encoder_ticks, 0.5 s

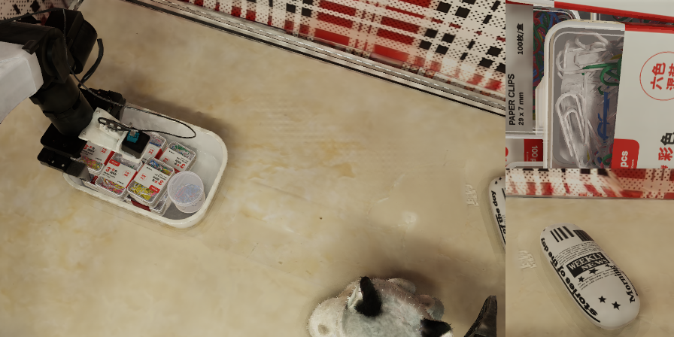R joints 3 90 15 63 4 -1, 378 -303 110, 98 -4 -22, -3 -100 5, 90. L joints 9 128 107 -71 6 101, 420 355 53, -2 -12 -99, -100 3 2, 90. Camera 169 -13 787, 38 16 -91, 36 -93 -1
2077,3070,2221,2761,2096,2031,90,2151,3507,3265,1240,2116,3197,90

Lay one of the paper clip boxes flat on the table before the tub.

2077,3070,2221,2761,2096,2031,90,2151,3505,3258,1239,2128,3197,50
